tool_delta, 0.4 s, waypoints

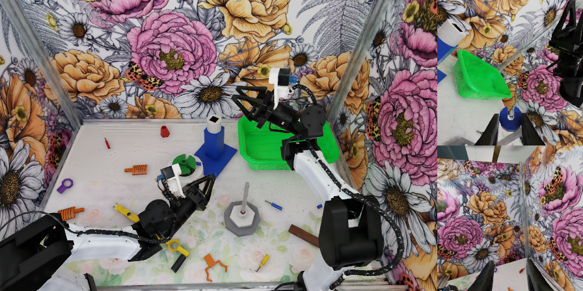R 53 429 538, -90 -32 31, 29 10 95, 36. L -24 635 417, 62 -11 78, 43 -78 -46, 25. Camera 876, 0 76 65, 100 0 0

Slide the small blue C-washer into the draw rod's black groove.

R502501500500501499501 L429459455504476553475
